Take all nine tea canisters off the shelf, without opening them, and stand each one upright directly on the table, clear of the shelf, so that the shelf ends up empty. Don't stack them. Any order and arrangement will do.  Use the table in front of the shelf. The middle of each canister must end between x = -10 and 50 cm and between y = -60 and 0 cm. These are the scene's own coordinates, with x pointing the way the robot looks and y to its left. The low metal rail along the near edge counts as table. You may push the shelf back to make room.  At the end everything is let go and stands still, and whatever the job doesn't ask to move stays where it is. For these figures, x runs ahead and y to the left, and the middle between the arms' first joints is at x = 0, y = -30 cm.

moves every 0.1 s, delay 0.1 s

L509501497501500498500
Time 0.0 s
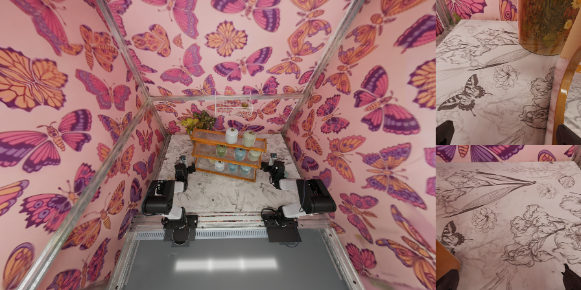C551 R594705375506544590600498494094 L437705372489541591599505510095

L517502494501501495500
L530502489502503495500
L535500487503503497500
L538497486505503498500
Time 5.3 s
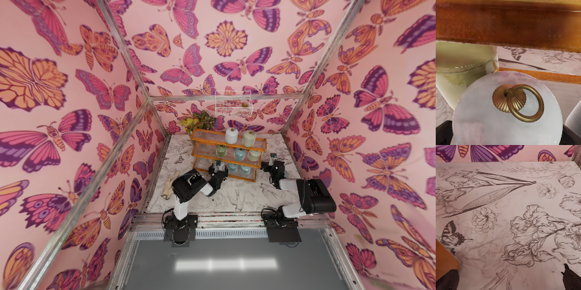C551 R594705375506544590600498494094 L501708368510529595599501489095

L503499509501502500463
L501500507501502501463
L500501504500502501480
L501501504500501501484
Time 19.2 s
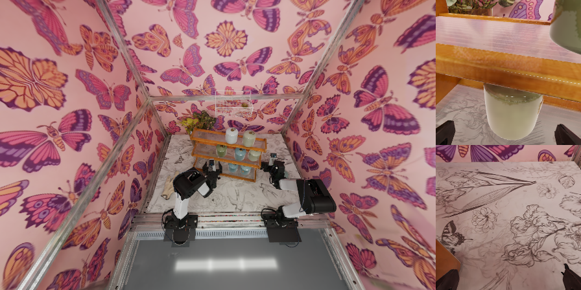C551 R594705375506544589600498494094 L488702371498513599600499502093

L508506502498505503500
L508507502498506503500
L508507501498506503500
L508507501498505503500
L507507501498505503500
L507507501498505503500
L507507501498505503500
L509509511498505503500
L510510520498505503500
L510509521498505502500
L508507519498505502500
L507508515497505503500
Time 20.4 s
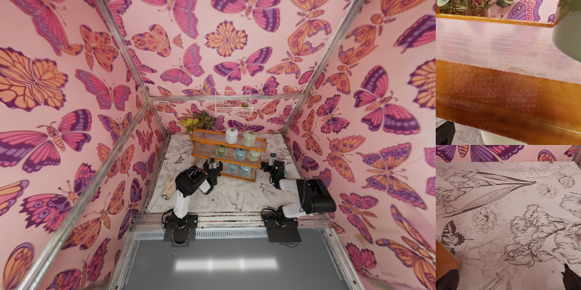C551 R594705375506544589600498494094 L489702377498512599600498502093

L507509514497505503500
L507511511496505504500
L507511510496505504500
L506511507496504504500
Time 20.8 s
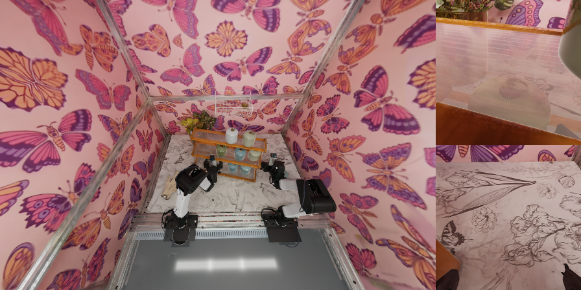C551 R594705375506544589600498494094 L489702381499512599600498502093

L506510507496504504500
L505511508496504503500
L505511508497504503500
L505511506497504503500
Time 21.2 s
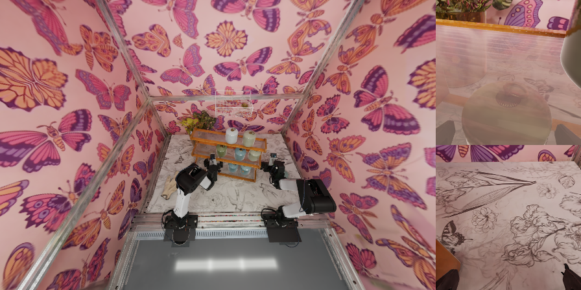C551 R594705375506544589600498494094 L489701383499512599600498501093

L505512504496504504500
L504513504496504504500
L504513503495504504500
L504514503495504504500
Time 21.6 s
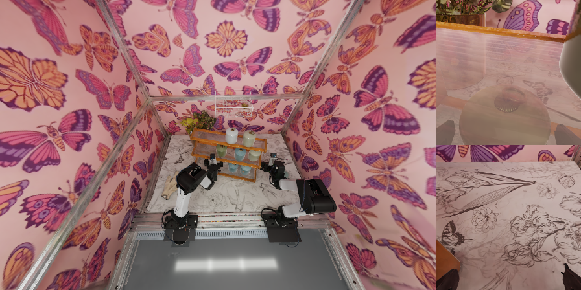C551 R594705375506544589600498494094 L490701384499511599600497501093

L504514503495504504500
L504514503495504504500
L504514503495504504500
L504514503495504504500
L504514503495504504500
L503514502495503505500
L503514502495503505500
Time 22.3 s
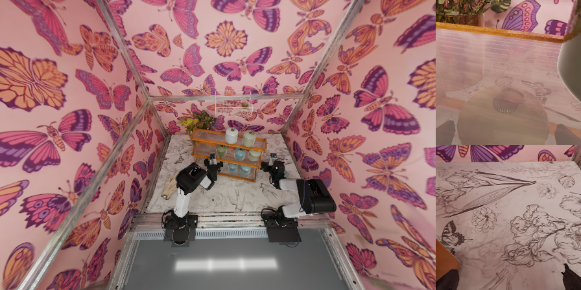C551 R594705375506544589600498494094 L490701384500511599600497500093

L502514502495502505500
L502517502495502505500
L502521502495502505500
L502521502495502505500
L502521502494502505500
L502522501493502506464
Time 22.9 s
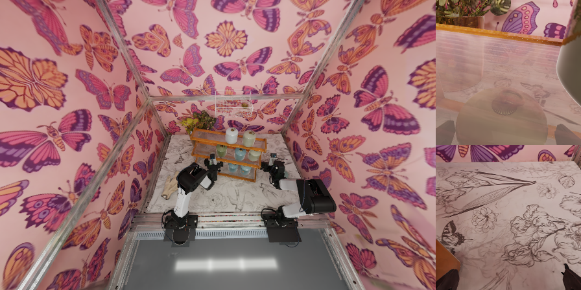C551 R594705375506544589600498494094 L490700384500509600600495500093

L501522501493502507464
L502522501493503506481
L502522501493503507482
L502522501493503507482
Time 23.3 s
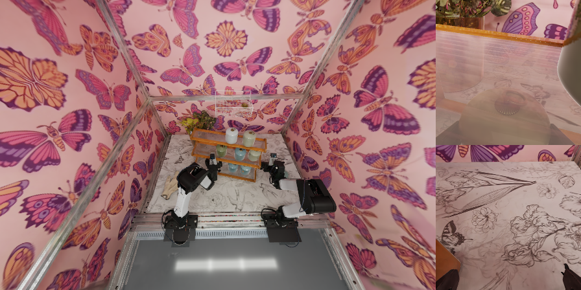C551 R594705375506544589600498494094 L490700385500508600600495500077

L502523501493503507482
L502514499494503507490
L502506498495502507490
L501506498495502507490
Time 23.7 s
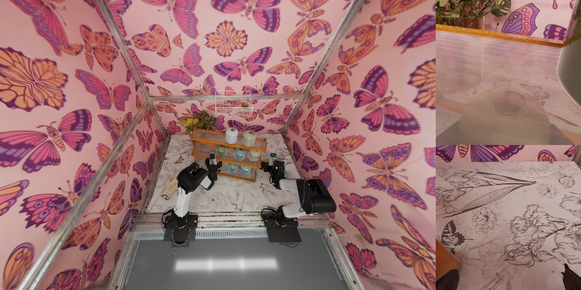C551 R594705375506544589600498494094 L490700385500508600600495500077

L501507498495502507490
L502506499496502506490
L502507499496502506490
L502506499496502506490
L501506499496502506490
L501506499496502506490
L502506499496502506490
L502507498496502506490
L501507499496502506490
L501506499496502506490
L502506499496502506490
L502507498496502506490
L502494497497502506490
L502482495498502506490
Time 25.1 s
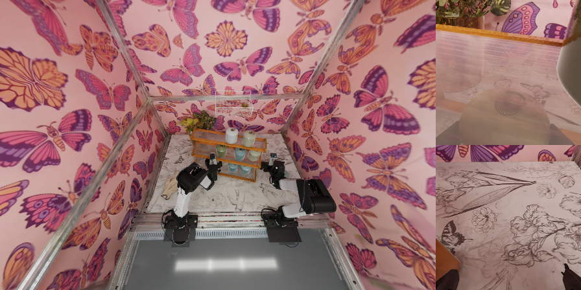C551 R594705375506544589600498494094 L490700385500509600600496500077

L502483489498502506490
L502484483500502503490
L500483471
L499480461503501499490
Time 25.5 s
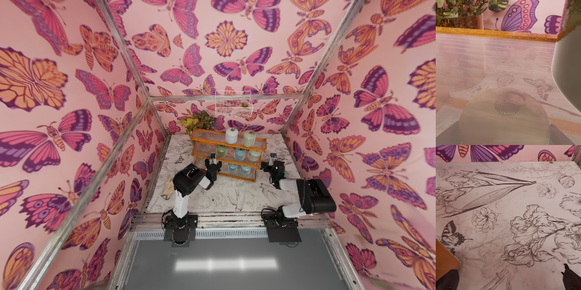C551 R594705375506544589600498494094 L489700382501514599600502499077

L498479459503500499490
L496478459504499497490
L494478459505497496490
L491477457506496494490
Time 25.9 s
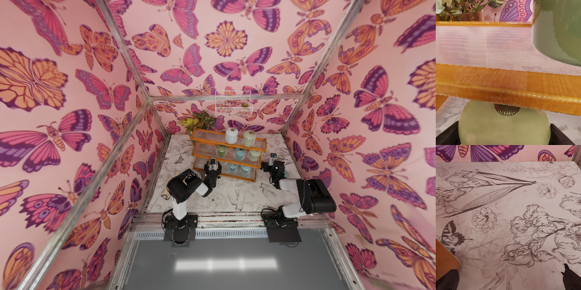C551 R594705375506544589600498494094 L489699369502517599600507497077

L493477470506496493490
L491478470507496492490
L490480466507496492490
L487482458506496493490
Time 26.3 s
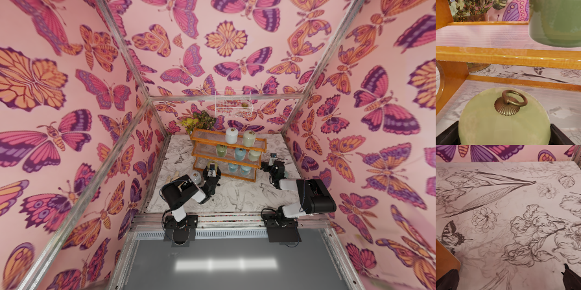C551 R594705375506544589600498494094 L487698358501516599600508497077

L491479468507497491490
L490489471505496491490
L488501471503496492490
L487508467502496493490
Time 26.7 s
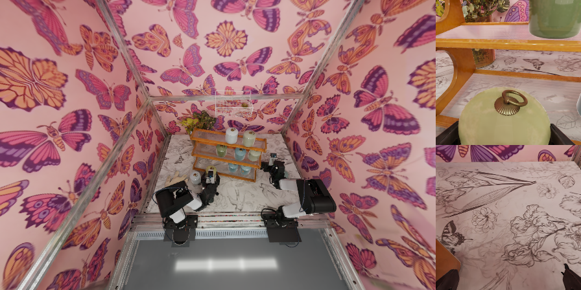C551 R594705375506544589600498494094 L485698347502515599600508497077

L490502476503496492490
L491502484503495491490
L492505489502495491490
L491508490501496492490
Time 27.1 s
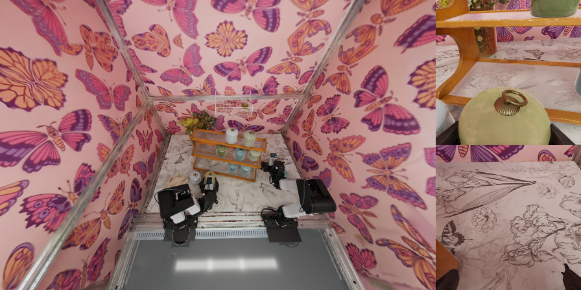C551 R594705375506544589600498494094 L484702339501516599600508497077

L493507490501497492490
L494502493502497492490
L495503494502497494490
L496506495501498496490
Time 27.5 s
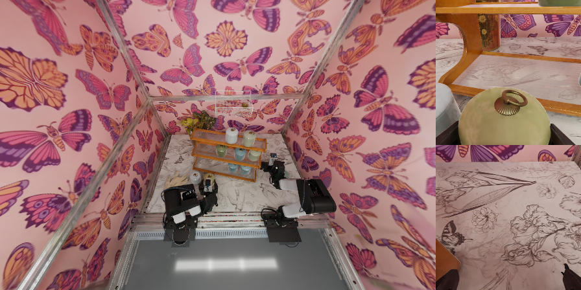C551 R594705375506544589600498494094 L482705337499516599600504500077

L497508495
L497510495
L498510495
L499511495497503502490
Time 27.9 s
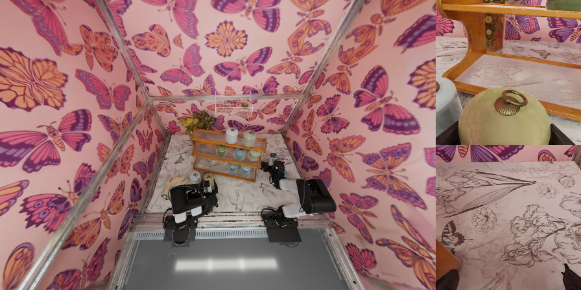C551 R594705375506544589600498494094 L481705337497513599600499504077

L499512496497503503490
L499512496496504504490
L499512496496504505490
L500511495496504505490
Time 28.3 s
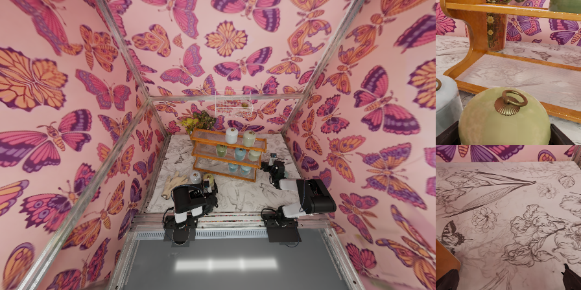C551 R594705375506544589600498494094 L481706337496513599600497505077

L500511495496504505490
L500511495496504505490
L499511496496504506490
L499511496496504506490
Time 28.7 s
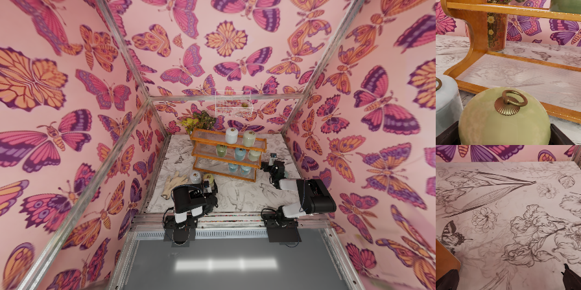C551 R594705375506544589600498494094 L481706337496513599600496505077

L500511496496504506490
L500511495496504506490
L500511495496504506490
L500511496496504506490
L500511496496504506490
L500511496496504506490
L500505498497503506490
L500498500498503506490
L501499499498503506518
L501500499498503505518
L500500499499502503515
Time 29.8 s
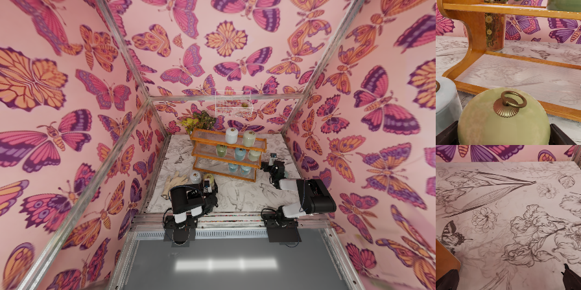C551 R594705375506544589600498494094 L481705337497513599600498504086

L500501499499502503500
hold
hold
L500494497500501502500
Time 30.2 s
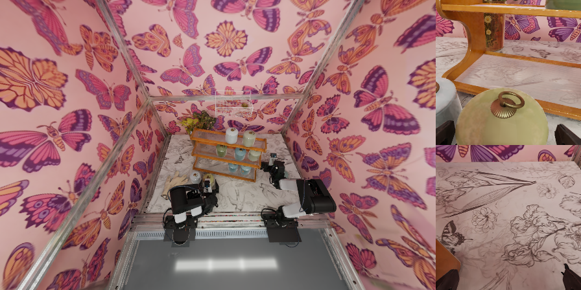C551 R594705375506544589600498494094 L482705337497514599600500503093

L500487496502501501500
L508470496504502501500
L516459497506503502500
L528464501505505504500
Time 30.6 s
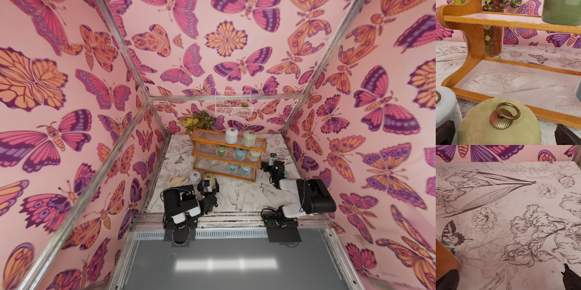C551 R594705375506544589600498494094 L483699337498511599600497502093

L536476504503506506500
L540490505500507508500
L544500507499510508500
L546507508498512506500
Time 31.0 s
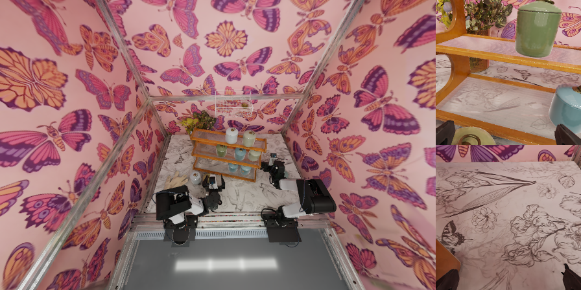C551 R594705375506544589600498494094 L494690339503506600600496498093

L547512509497512506500
L545517512496513504500
L542520516496513502500
L537526517496513503500
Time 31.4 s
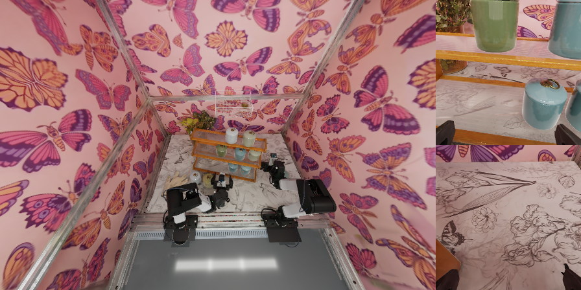C551 R594705375506544589600498494094 L508693343512509599599500487093

L527519511497511502500
L524515509497511500500
L521512509498510498500
L521514511498509498500
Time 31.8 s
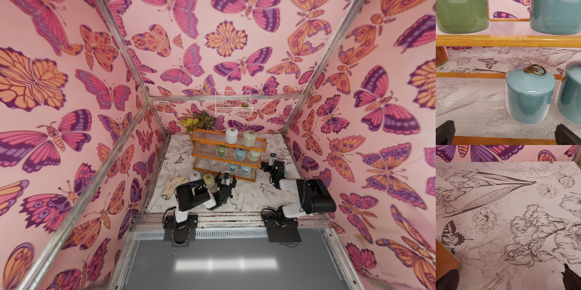C551 R594705375506544589600498494094 L515700347521514597598503479093

L518515509498508499500
L516511507498508499500
L514507505499507498500
L512506504499506498500
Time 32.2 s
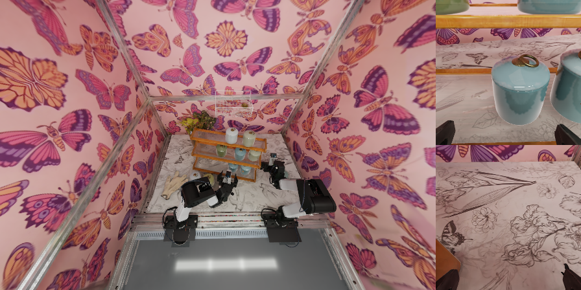C551 R594705375506544589600498494094 L518705350526517595596503473093

L511506504499505499500
L510506504499505499500
L509506504499504499500
L508507503499504499500
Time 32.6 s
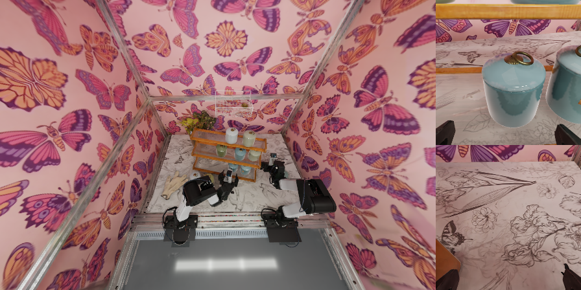C551 R594705375506544589600498494094 L520707352529518594595502470093

L507504502500503499500
L506502501
L505500500
L504499500
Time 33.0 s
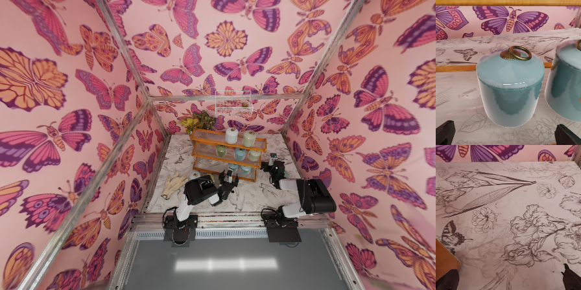C551 R594705375506544589600498494094 L521708353531519593595502468093

L504499499
L503500499
L503500500
L503500500
L503500499
L503500499
L503500499
L503500499
L503500500
L508500511500502499495
L512500523500501499495
L511501521
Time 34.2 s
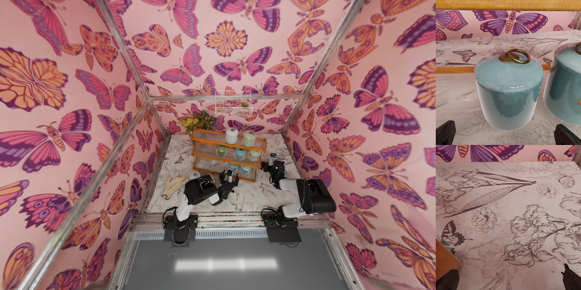C551 R594705375506544589600498494094 L522708355531518593595501468091

L510504520
L510507516499503503500
L511507518499503503500
L508507512499503503500
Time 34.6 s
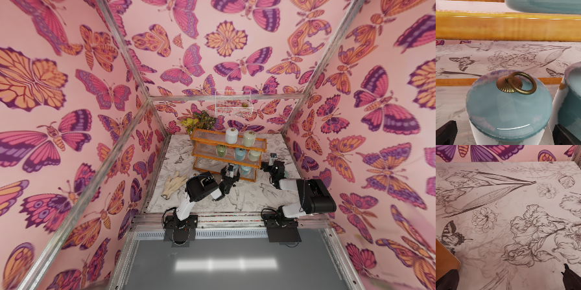C551 R594705375506544589600498494094 L525706362530516594595499469089

L507507509498503503500
L507507507498503503500
L507507506499502502500
L505507503499502502470
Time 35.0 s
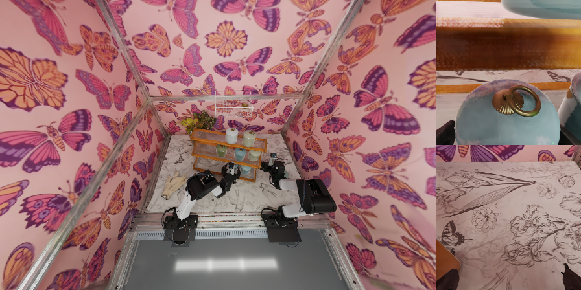C551 R594705375506544589600498494094 L526706366531517594595500469089

L504508500499502502470
L503506499499502502483
L502506499499502502484
L502506499499501502484
L502506500
L502498499500501501490
L502490497502502501490
L502490497
L502491498
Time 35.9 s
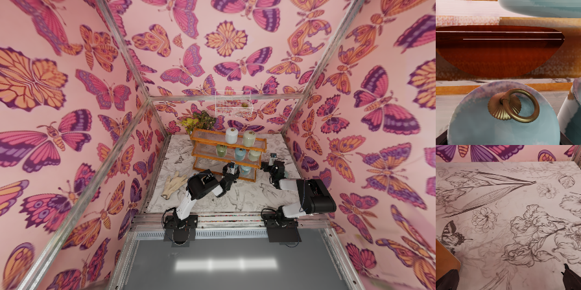C551 R594705375506544589600498494094 L527707367531517593595500468075

L501491498
L501491498
L501491498
L501491498
L501491498
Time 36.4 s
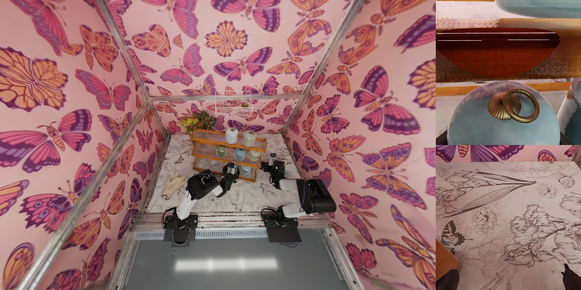C551 R594705375506544589600498494094 L527707367532517593595501468075

L501492498
L501492498
L501492499
L502492499501500497490
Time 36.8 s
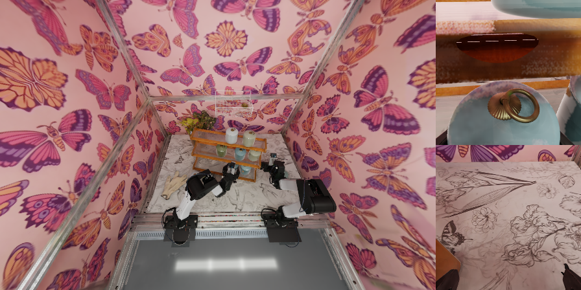C551 R594705375506544589600498494094 L527707366532518593594503467075

L502492499501500497490
L502492500501500497490
L502492500502500497490
L502492500502500496490
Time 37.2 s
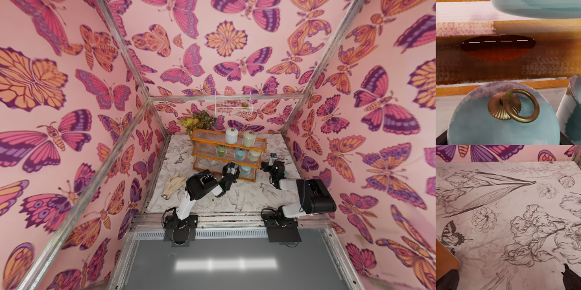C551 R594705375506544589600498494094 L527707366532519593594504467075

L502492500502500496490
L502492500502500496490
L501480498503500496490
L501467496504500496490
L500468488503500496490
L500471482503500495490
L504482470502502496490
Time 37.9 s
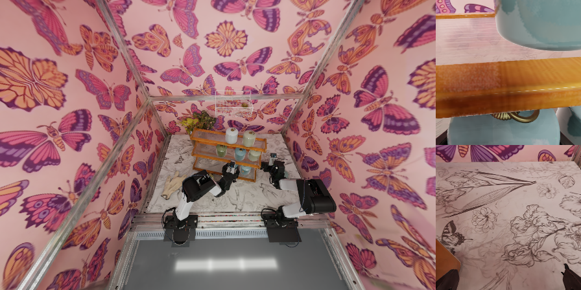C551 R594705375506544589600498494094 L526701365533518593594504466075

L508491461500503497490
L512492457500504497490
L508488472501502495490
L513486477501501493490
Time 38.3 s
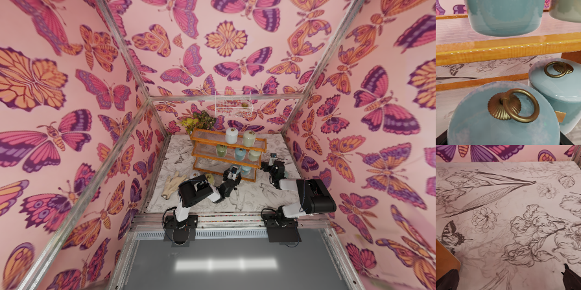C551 R594705375506544589600498494094 L529701352539520590591507459075

L518487477501501493490
L524488471500503494490
L523487476501503493490
L527486480501503493490
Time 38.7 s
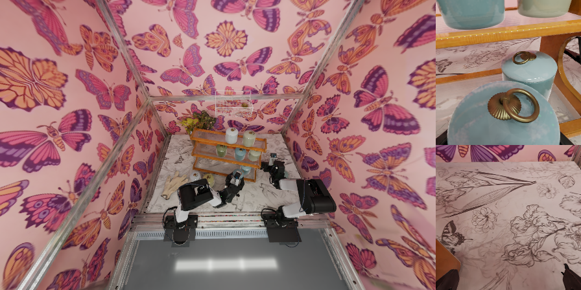C551 R594705375506544589600498494094 L534701343544521587588507454075

L531484483501502492490
L537486480501503492490
L531492483500503493490
L531501482499503496490
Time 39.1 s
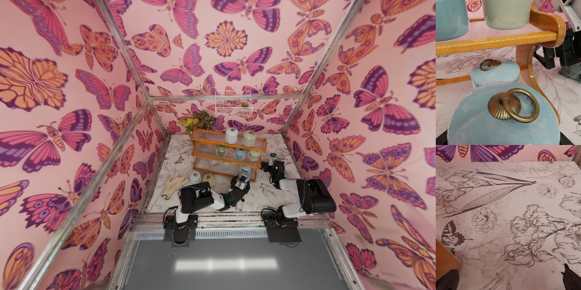C551 R594705375506544589600498494094 L543697336550518585585505448075

L531506483499503497490
L538506480499504497490
L531503483499503496490
L531507482498503497490
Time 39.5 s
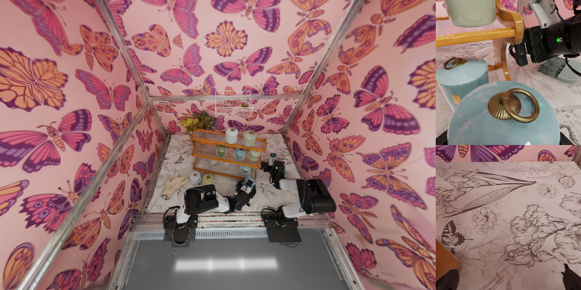C551 R594705375506544589600498494094 L553699330555519581582505443075

L531511483497503497490
L534514482497503497490
L527513485497502498490
L521515487497502498490
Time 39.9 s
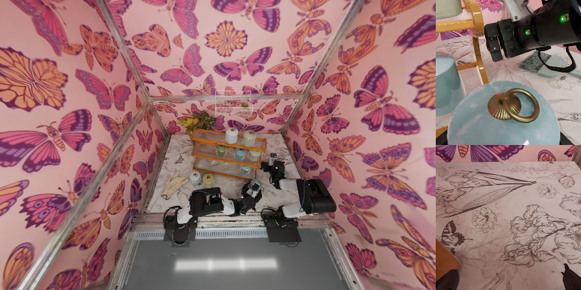C551 R594705375506544589600498494094 L561702324559520578579505439075

L516514492497501497490
L516515493497501497490
L515515493497501497490
L514510493497501496490
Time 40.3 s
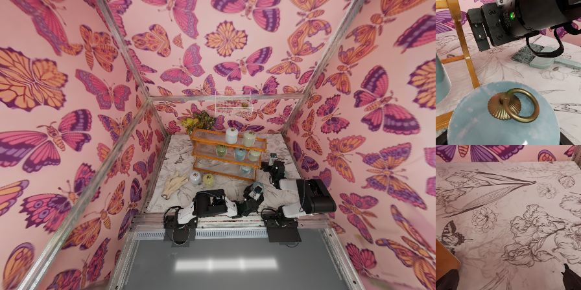C551 R594705375506544589600498494094 L565707322560523577578506437075

L512507493498500496490
L511507495498500495490
L510508496498500495490
L509509496498500496490
